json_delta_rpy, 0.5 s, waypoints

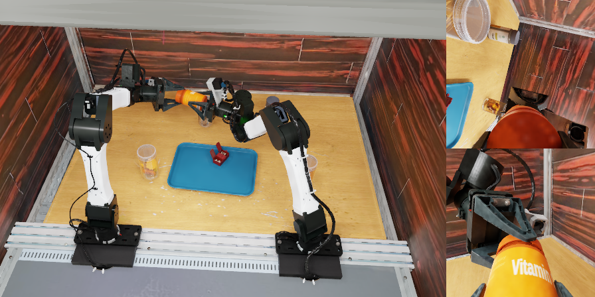R 432 74 221, 32 94 11, 95 -31 -6, 54. L 449 129 224, 31 -92 -25, 25 -17 95, 52. Camera -606 -72 1093, 68 3 -73, 5 -100 1

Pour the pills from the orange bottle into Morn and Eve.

{"right": {"position": {"x": 0.0, "y": 0.0, "z": -2.0}, "rotation": {"roll": 0.6, "pitch": 2.1, "yaw": 0.6}, "grip": 0.47}, "left": {"position": {"x": -2.0, "y": -4.3, "z": 4.1}, "rotation": {"roll": -0.5, "pitch": -2.1, "yaw": -2.1}, "grip": 0.46}}
